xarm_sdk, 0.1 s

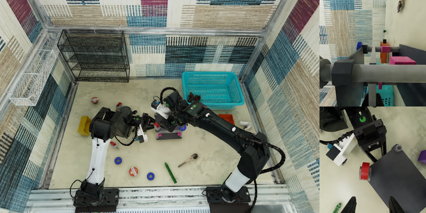R 289 -10 195, 31 40 -86, 81 -58 2, 41. L 342 16 81, -18 -98 0, 1 0 -100, 6. Camera -168 33 982, 57 -3 -82, -2 -100 1
right.set_servo_cartesian([289.4, -10.1, 194.5, 178.5, -30.7, 55.2])
right.set_gripper_position(380)
left.set_servo_cartesian([341.6, 15.6, 81.0, -89.8, 0.7, 169.6])
left.set_gripper_position(51)

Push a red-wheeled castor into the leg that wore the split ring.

right.set_servo_cartesian([285.9, -4.6, 182.4, 178.6, -26.3, 53.1])
right.set_gripper_position(372)
left.set_servo_cartesian([345.4, 21.6, 74.9, -90.2, -1.0, 171.1])
left.set_gripper_position(0)
